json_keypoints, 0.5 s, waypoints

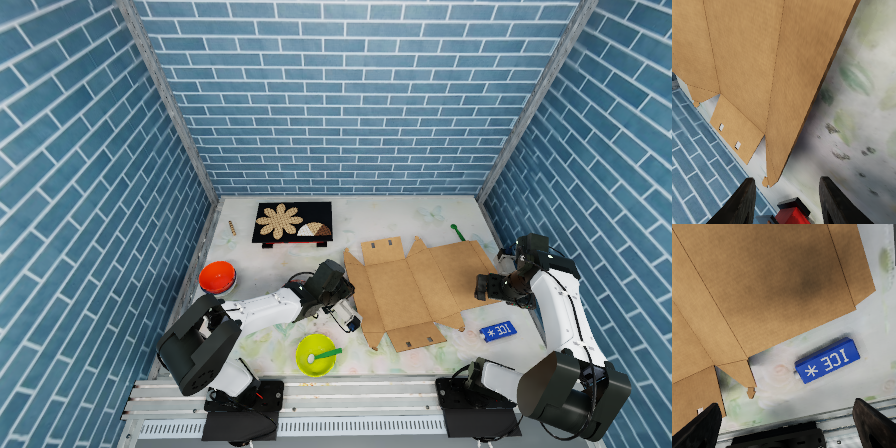R 207 -376 159, 19 -4 -98, -21 -98 0, 93. L 262 32 91, 45 -51 -74, -34 67 -66, 47. Camera -135 77 889, 64 -2 -77, -1 -100 1
{"right": {"points": [184.0, -371.6, 276.2, 219.3, -321.4, 158.7, 195.1, -431.4, 158.5]}, "left": {"points": [208.2, 92.4, 179.6, 250.5, 54.1, 68.9, 273.1, 9.3, 113.2]}}

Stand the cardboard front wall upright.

{"right": {"points": [183.6, -371.5, 276.6, 219.2, -321.4, 159.1, 195.0, -431.4, 158.9]}, "left": {"points": [209.4, 73.7, 172.1, 247.5, 35.1, 60.1, 260.7, -14.6, 101.0]}}
